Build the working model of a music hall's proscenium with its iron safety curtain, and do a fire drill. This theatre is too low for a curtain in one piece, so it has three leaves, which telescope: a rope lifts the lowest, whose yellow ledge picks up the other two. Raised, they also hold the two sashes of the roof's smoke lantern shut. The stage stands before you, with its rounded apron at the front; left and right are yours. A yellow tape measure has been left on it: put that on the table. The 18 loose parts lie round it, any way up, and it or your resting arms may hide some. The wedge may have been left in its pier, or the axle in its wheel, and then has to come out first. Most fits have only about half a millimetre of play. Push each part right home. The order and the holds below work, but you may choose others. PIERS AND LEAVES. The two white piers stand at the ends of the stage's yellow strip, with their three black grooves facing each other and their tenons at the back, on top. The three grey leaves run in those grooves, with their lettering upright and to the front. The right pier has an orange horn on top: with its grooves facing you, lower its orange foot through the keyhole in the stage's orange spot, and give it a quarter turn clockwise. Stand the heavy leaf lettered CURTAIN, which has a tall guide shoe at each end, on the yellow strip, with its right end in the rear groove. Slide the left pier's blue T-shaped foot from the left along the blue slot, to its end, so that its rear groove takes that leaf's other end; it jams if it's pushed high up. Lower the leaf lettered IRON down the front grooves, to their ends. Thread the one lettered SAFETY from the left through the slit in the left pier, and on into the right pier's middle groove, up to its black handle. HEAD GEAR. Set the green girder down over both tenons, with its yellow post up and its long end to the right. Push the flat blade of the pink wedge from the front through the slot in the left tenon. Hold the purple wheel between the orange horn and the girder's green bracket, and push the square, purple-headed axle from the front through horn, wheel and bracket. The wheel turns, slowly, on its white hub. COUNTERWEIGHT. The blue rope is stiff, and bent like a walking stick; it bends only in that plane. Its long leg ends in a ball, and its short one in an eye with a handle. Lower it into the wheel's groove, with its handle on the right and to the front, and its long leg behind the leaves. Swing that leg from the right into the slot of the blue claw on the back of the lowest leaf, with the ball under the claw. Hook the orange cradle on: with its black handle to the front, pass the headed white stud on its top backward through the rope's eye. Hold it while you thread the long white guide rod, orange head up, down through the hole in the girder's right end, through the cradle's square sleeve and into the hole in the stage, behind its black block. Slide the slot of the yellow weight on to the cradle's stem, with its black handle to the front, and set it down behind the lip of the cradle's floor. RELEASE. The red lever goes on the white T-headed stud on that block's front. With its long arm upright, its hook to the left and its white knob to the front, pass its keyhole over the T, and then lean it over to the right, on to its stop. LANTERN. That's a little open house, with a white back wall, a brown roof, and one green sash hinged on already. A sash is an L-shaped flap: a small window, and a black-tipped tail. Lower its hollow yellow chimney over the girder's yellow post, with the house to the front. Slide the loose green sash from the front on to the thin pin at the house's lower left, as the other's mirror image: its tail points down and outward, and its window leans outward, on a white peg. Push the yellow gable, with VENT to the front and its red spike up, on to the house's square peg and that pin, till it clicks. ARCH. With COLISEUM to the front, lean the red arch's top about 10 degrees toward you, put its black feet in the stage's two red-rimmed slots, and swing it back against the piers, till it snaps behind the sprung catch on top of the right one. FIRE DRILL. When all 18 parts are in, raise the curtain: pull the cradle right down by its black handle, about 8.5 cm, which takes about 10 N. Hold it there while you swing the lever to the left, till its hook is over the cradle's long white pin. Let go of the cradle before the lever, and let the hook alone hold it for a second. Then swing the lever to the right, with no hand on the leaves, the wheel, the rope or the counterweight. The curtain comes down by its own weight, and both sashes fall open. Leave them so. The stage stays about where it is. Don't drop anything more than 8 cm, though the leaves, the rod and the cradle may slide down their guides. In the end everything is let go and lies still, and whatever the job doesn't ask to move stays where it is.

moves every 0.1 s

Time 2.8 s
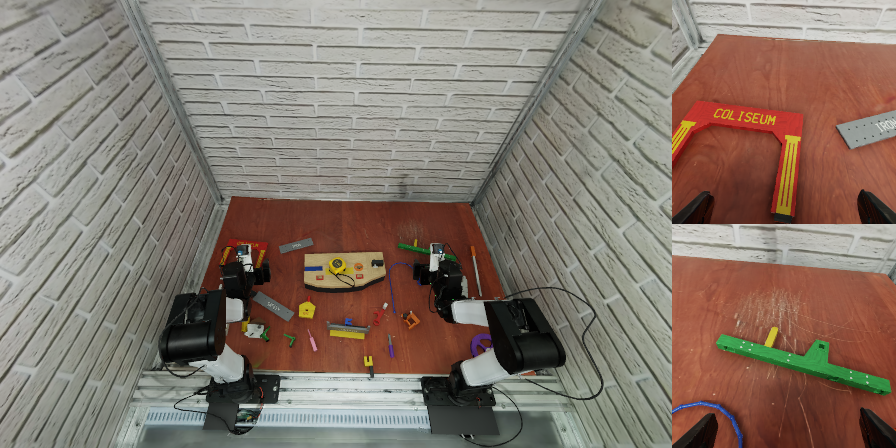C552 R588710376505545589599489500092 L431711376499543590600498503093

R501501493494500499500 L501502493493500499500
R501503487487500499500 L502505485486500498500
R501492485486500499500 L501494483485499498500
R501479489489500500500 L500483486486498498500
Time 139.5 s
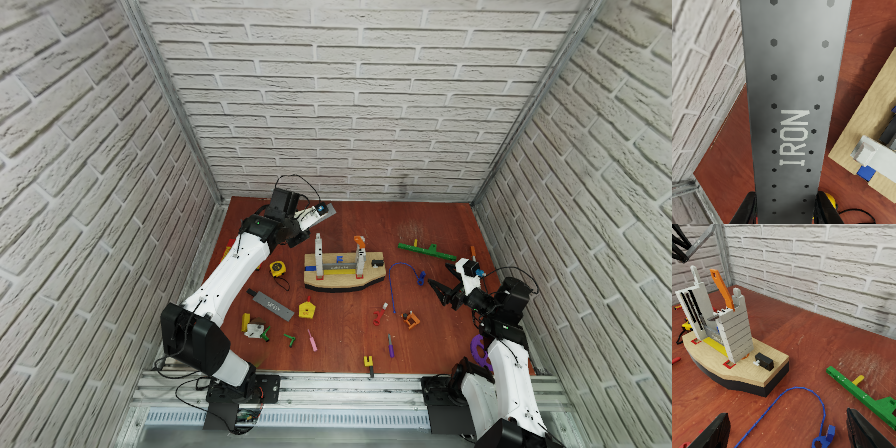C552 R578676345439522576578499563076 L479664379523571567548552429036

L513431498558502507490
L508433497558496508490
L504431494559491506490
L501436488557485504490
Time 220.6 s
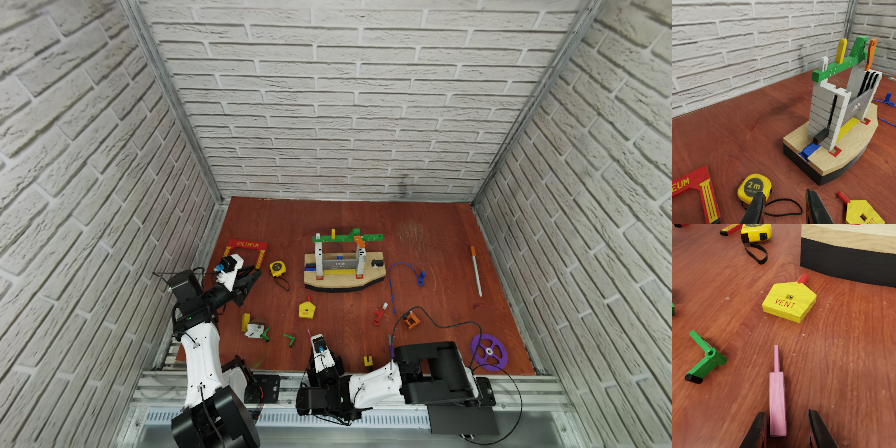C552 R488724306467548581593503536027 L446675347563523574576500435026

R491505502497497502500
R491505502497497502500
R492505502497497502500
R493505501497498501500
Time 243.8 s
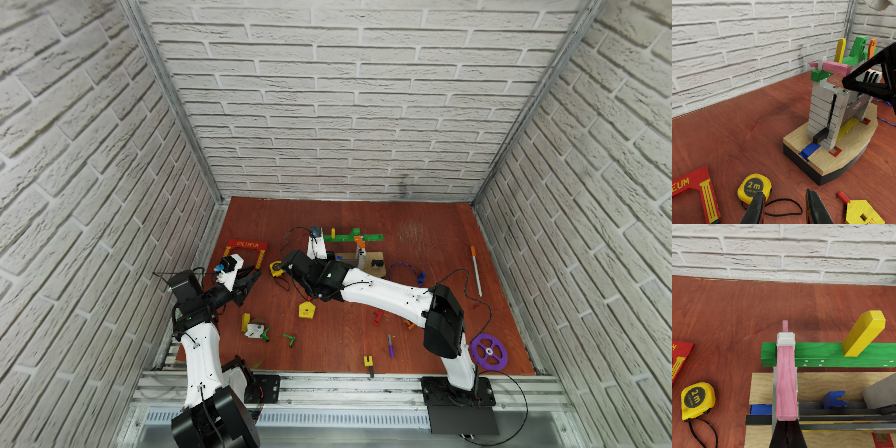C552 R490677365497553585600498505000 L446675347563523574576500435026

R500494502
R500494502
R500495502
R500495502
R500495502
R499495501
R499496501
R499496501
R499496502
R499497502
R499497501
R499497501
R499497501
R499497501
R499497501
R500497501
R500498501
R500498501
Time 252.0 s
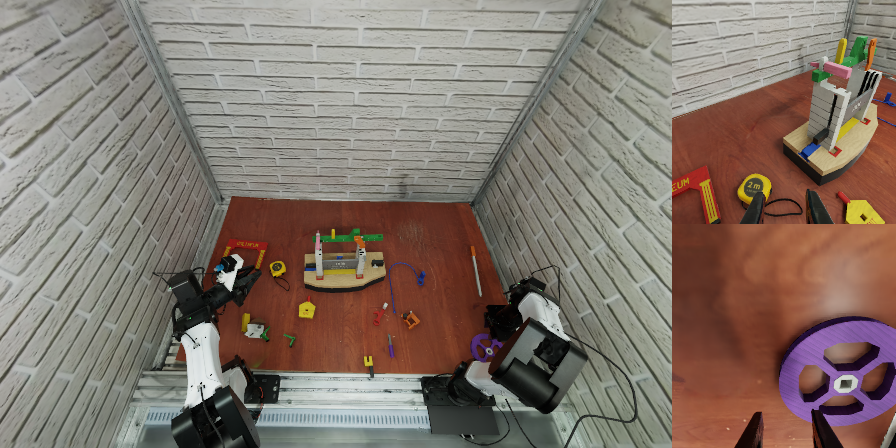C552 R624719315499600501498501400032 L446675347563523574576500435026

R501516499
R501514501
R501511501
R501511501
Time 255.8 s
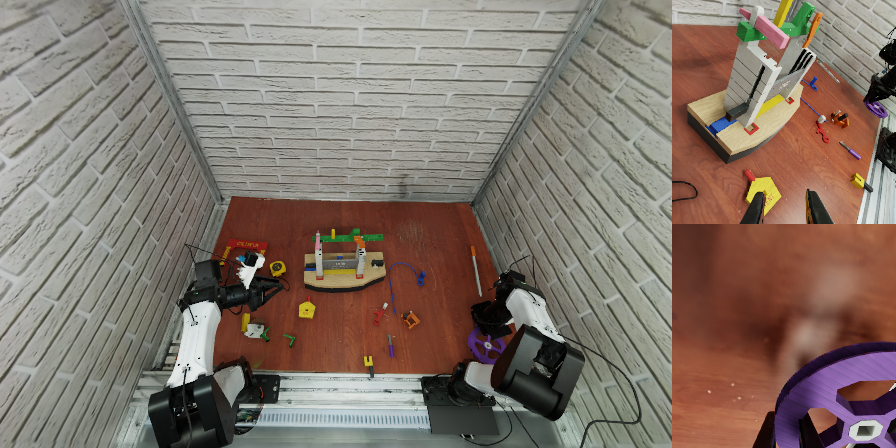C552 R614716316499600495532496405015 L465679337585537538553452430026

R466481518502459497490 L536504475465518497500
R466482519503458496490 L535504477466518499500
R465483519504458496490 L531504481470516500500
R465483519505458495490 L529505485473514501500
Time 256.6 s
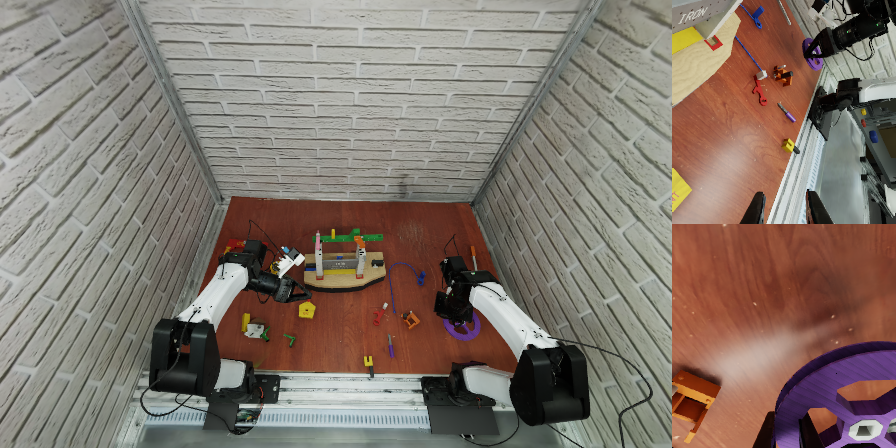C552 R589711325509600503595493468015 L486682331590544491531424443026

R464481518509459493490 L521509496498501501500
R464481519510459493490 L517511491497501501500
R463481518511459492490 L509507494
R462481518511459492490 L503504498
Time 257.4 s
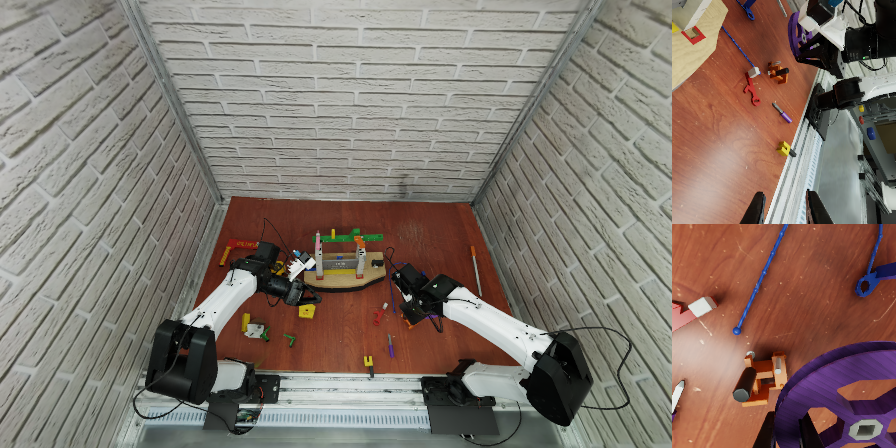C552 R564706329512595527582475552015 L492685329589544488530423444026

R436484509518464498490 L499502497
R428484506519466501490 L499501498
R421485500518470506490
R418485495517473510490
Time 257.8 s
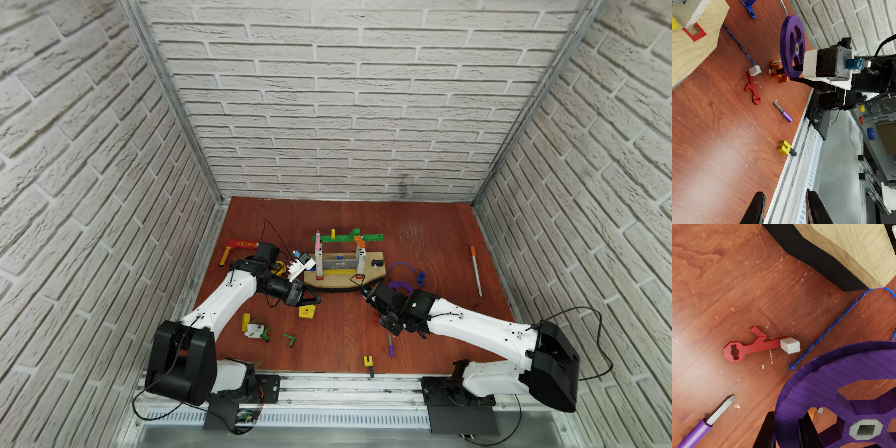C552 R547705327503591540558465574015 L492685329589544488531423444026

R417484490516477512490
R415483485515479513490
R416483481515479511490
R418483479514478510490
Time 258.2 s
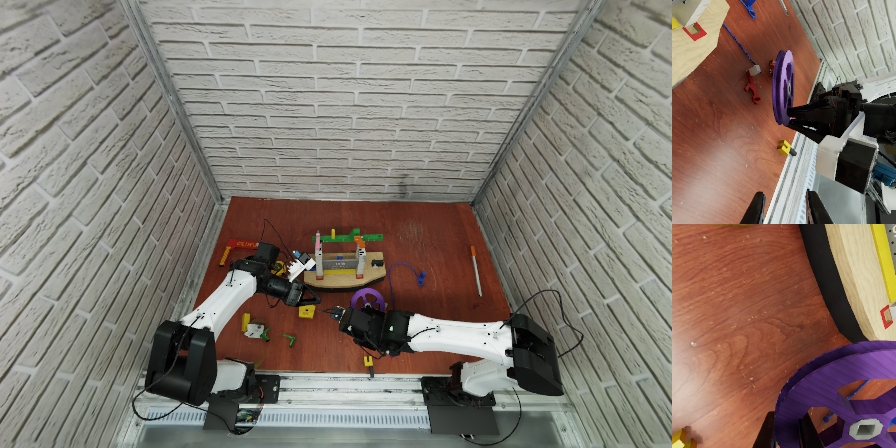C552 R521706319485586549535458584015 L492685329589544488531423445026

R426483478514478506490
R432483479514478503490
R442484482512482502490
R451486484509486502490
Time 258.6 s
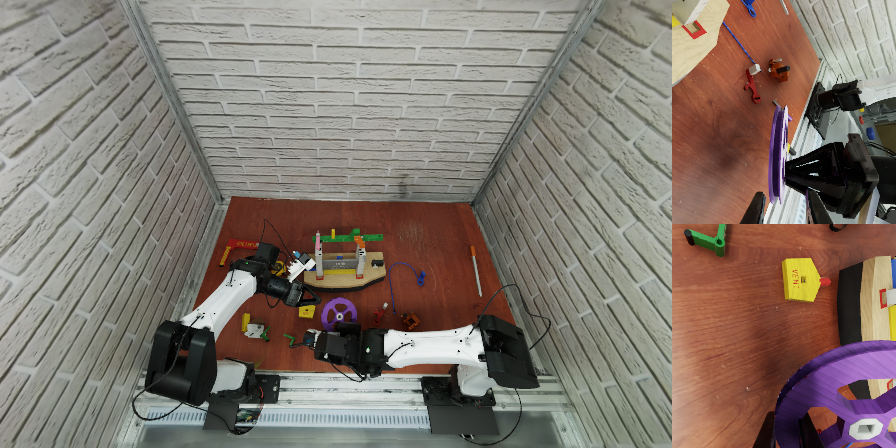C552 R503706311474581553514449585015 L492685329589544488531422445026

R463486490506492503490
R471487494504495503490
R479487498503497504490
R485488499502499504490
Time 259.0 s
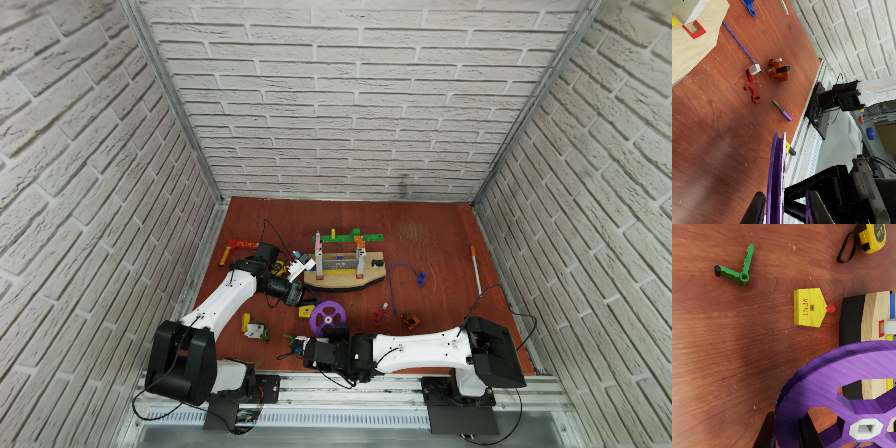C552 R497705309472580553508446584015 L491685329589544488531422445026

R489490499502499504490
R489490499502500504490
R490490499501500504490
R490490499501500505490
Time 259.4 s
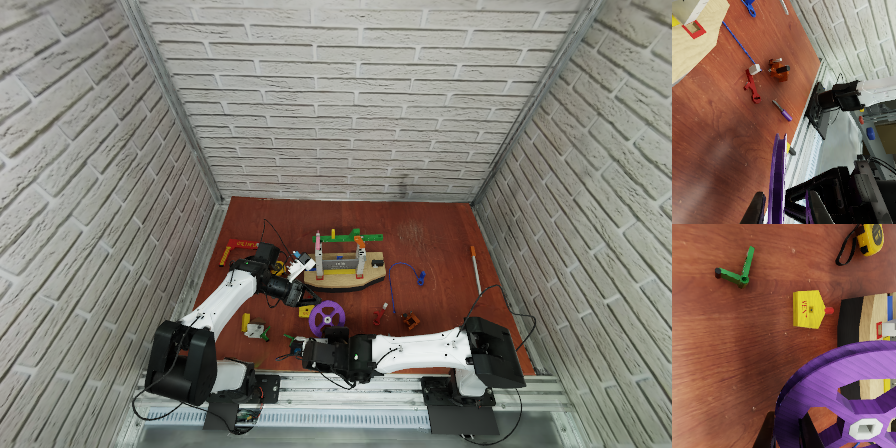C552 R496705309472579554507446584015 L491685329589544488531422445026

R491491500501500504490
R494494500501500503490
R495495500
R497498500
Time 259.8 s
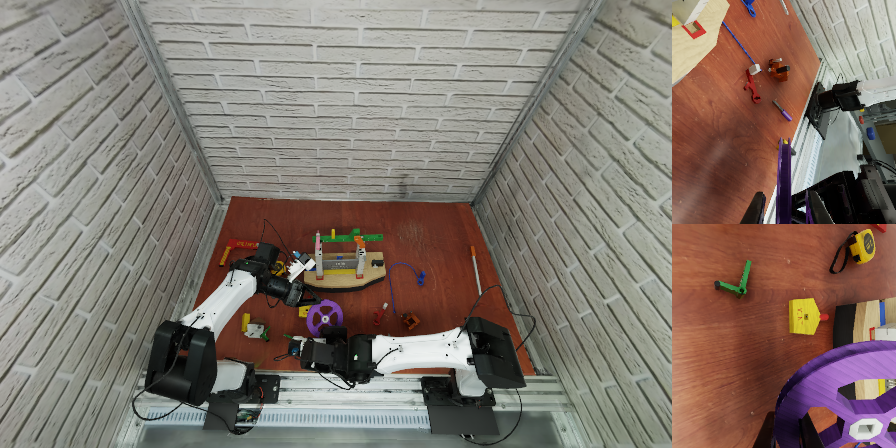C552 R495703309470578555509445583015 L491685329589544488531423445026

hold
hold
hold
hold
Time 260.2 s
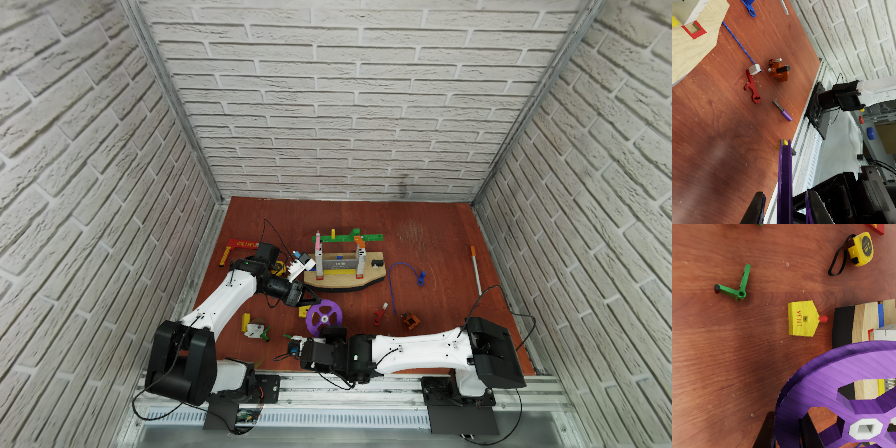C552 R494702309469578555509445583015 L491685329589544488531423445026

hold
L507503500501500499500
L513506500
L512505501
L513503503
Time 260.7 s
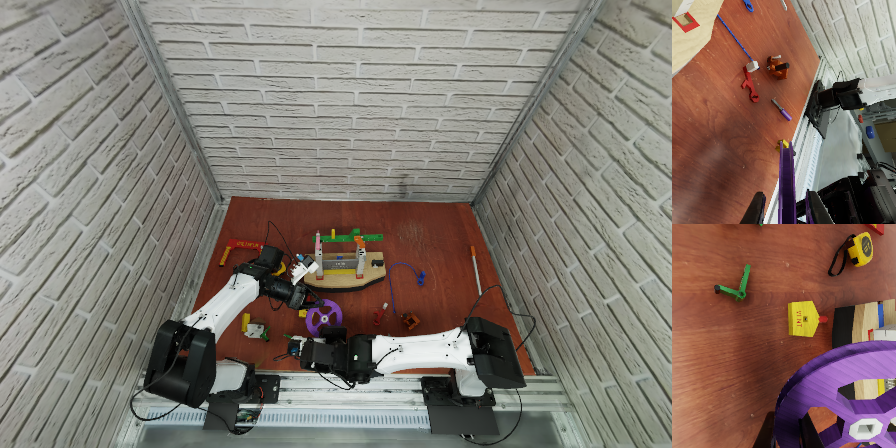C552 R494702309469578555509445583015 L494687328589544486530422445026

L512501505502498499500
L512502504
L511502503
L511501504
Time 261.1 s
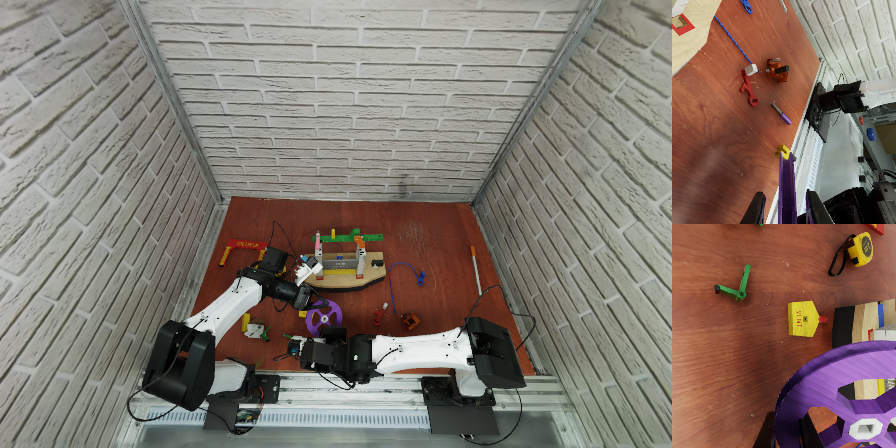C552 R494702309469578555509445583015 L497689328589543487530422445026

L510502504
L509501504
L508500505
L508500505
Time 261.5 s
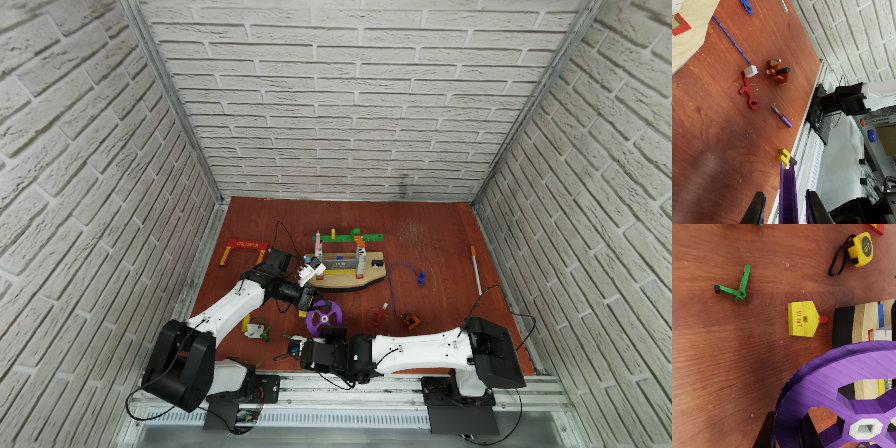C552 R494702309469578555509445583015 L499689328589543487530422445026

L506500504
L504500503
L503499503
L503499503
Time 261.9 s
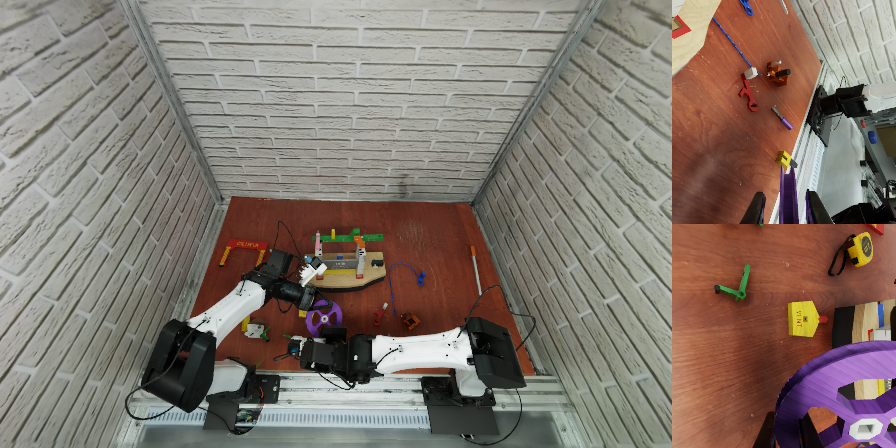C552 R494702309469578555509445583015 L500690328589543488530422445026

L502499502
L502499502
L502499502
L501499502
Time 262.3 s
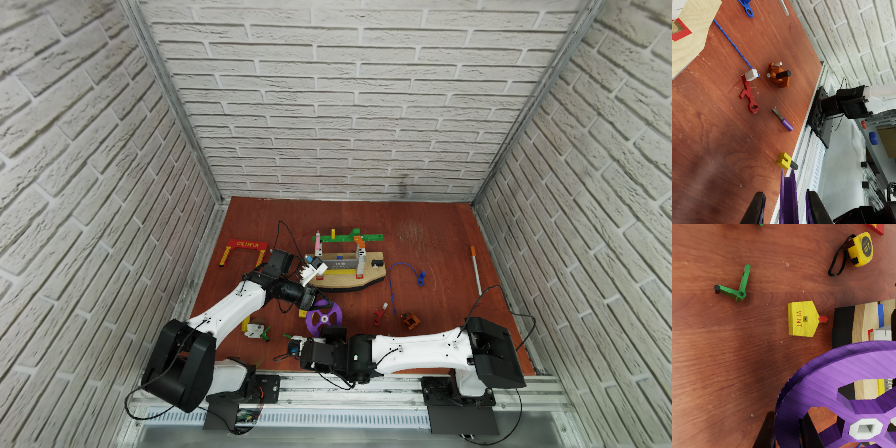C552 R494702309469578555509445583015 L500690328589543489531422445026

hold
hold
hold
hold
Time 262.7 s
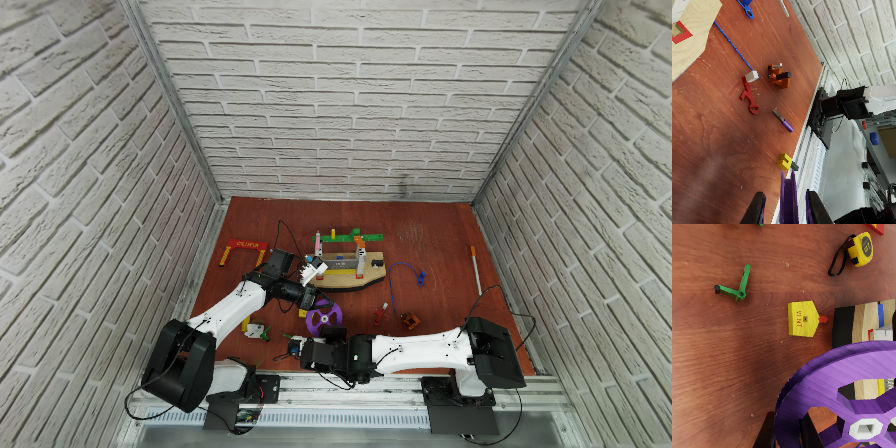C552 R494702309469578555509445583015 L500690328589543489531423444026

L500499500500500500474
L500499500500500500474
L500499500500500500490
L500500500500500500491
L500500500500500500491
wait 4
R500500500500500500514
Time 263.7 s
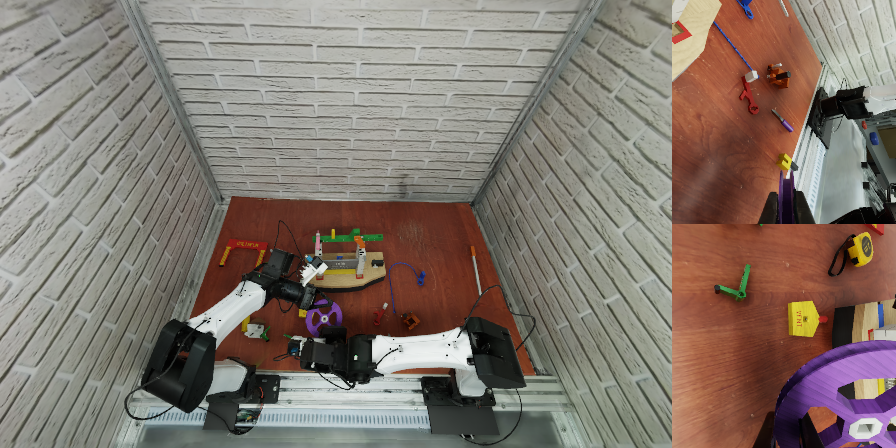C552 R494702309469578555509445583015 L500690328589543489531423444010

R500500500500500500510
R500500500500500500508
hold
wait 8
R510495493499501497500
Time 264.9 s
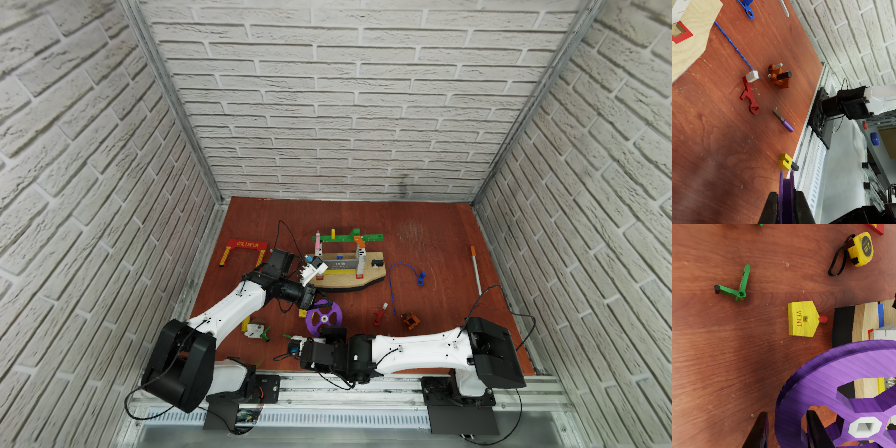C552 R494702309469578555509445583025 L500690328589544489531423444010

R519490487498502494500
R521484481492500497500
R518477479486499501500
R521477483475498508500 L499496507507501500491
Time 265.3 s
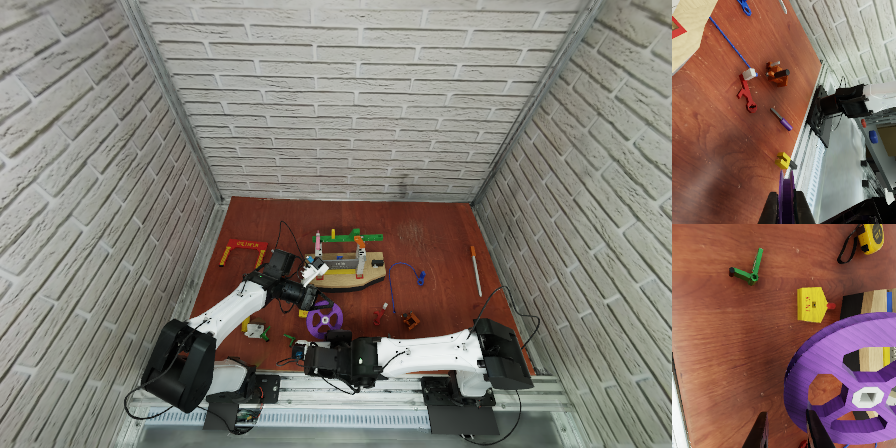C552 R499700304471582549508451587025 L501690328589544488530423444010

R519478489467497514500 L499493512513503500491
R529476504464499522500 L501487517518504499491
R538474516463501527500 L503483521520504499491
R545470523470502533500 L505479524519505499491
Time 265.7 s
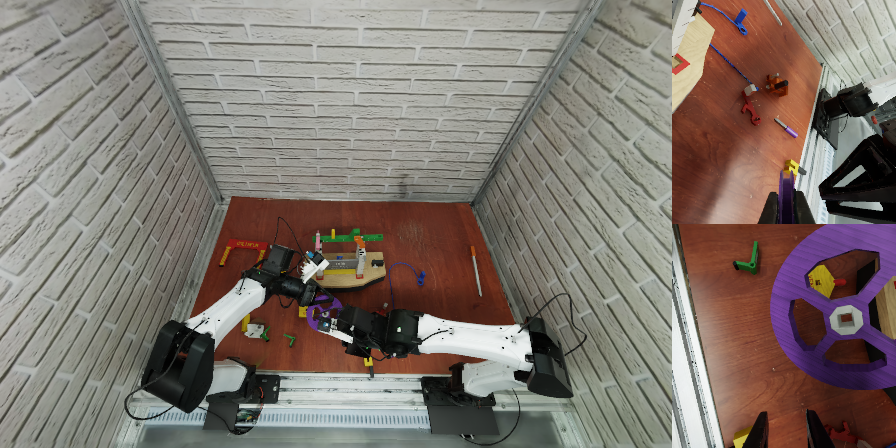C552 R512695310457586526524483596025 L501685331590543491526431432010

R544464526478503538500 L506477526518505500491
R545462528489504540500 L509466533516505499491
R546461530497505541500 L512458537514505499491
R548460531507506539500 L516450540512504497491
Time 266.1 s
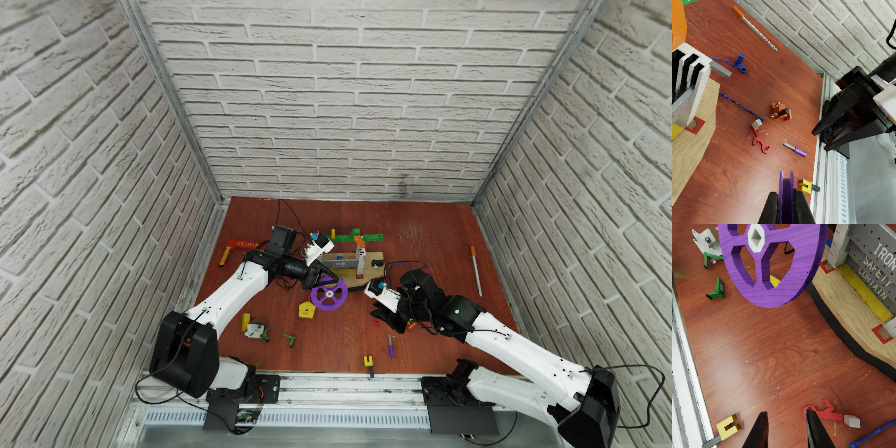C552 R533688323434569528545507589025 L505672342591541495521444420010

R549459531515507537500 L519447539509505497491
R551458529523507532500 L522447538510505496491
R553459528528508527500 L524446537512506495491
R554462526529508519500 L526445536518506494491
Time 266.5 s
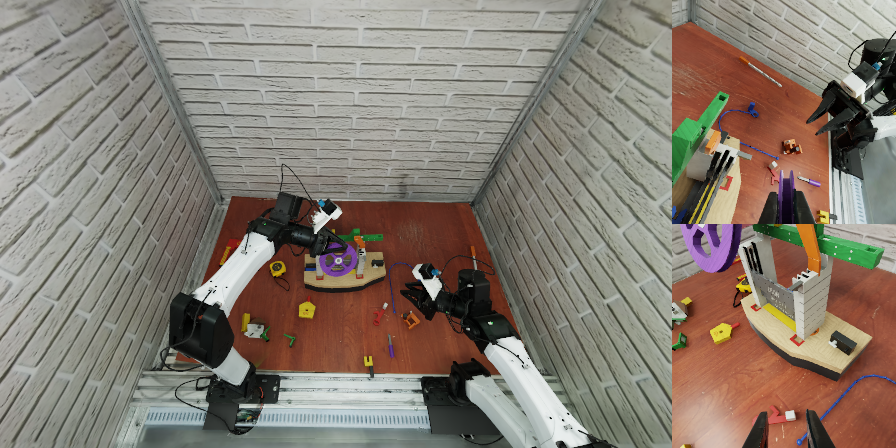C552 R555682336428542555564509576025 L511653357593537500517457411010

R554466523529508513500 L528444536523507493491
R548476518522508507500 L528449534528508493491
R543485515516508504500 L527456533532507494491
R529489509511504502500 L523472528529506495491
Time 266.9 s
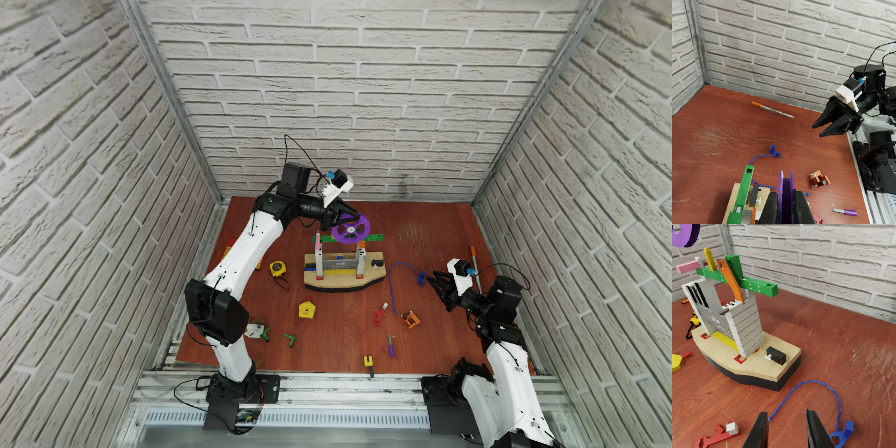C552 R574678344438527574577504563025 L519635367596529503508483402010

R519492506507502501500 L520482524527505496491
R507492501506499500500 L515499519519504497491
R501491498506497499500 L512510515513502498491
R498491497506496499500 L509519510506501500491
